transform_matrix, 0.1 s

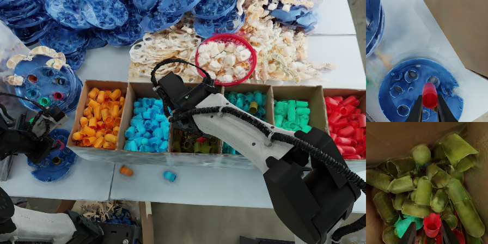R 320 15 98, 26 -4 -97, -24 -97 -3, 32. L 236 421 78, 25 -17 -95, -58 -82 0, 18. Camera 60 1 777, 36 7 -93, 9 -99 -4
right matrix: 0.937 -0.238 0.257 0.320 -0.236 -0.971 -0.036 0.015 0.258 -0.027 -0.966 0.098; gripper: 0.032
left matrix: 0.776 -0.577 0.255 0.236 -0.550 -0.817 -0.174 0.421 0.309 -0.005 -0.951 0.078; gripper: 0.018

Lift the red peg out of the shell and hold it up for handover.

right matrix: 0.940 -0.238 0.244 0.318 -0.230 -0.971 -0.061 0.010 0.251 0.001 -0.968 0.096; gripper: 0.024
left matrix: 0.776 -0.577 0.256 0.236 -0.550 -0.817 -0.174 0.421 0.309 -0.006 -0.951 0.078; gripper: 0.015
